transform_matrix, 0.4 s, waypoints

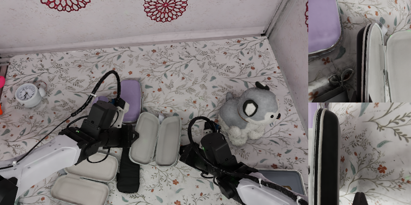R 265 -138 53, 55 50 -67, -21 -69 -69, 0. L 319 8 69, 26 -60 -76, -26 -80 54, 9. Camera 21 -40 833, 48 -3 -88, -8 -100 -1
right matrix: 0.808 -0.211 0.551 0.265 -0.523 -0.688 0.503 -0.138 0.273 -0.694 -0.666 0.053; gripper: 0.000
left matrix: 0.930 -0.262 0.259 0.319 -0.059 -0.799 -0.598 0.008 0.364 0.541 -0.758 0.069; gripper: 0.009

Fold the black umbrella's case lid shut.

right matrix: 0.770 -0.214 0.601 0.288 -0.555 -0.689 0.466 -0.099 0.314 -0.692 -0.649 0.103
left matrix: 0.931 -0.263 0.252 0.320 -0.062 -0.797 -0.601 0.008 0.359 0.544 -0.758 0.069; gripper: 0.000
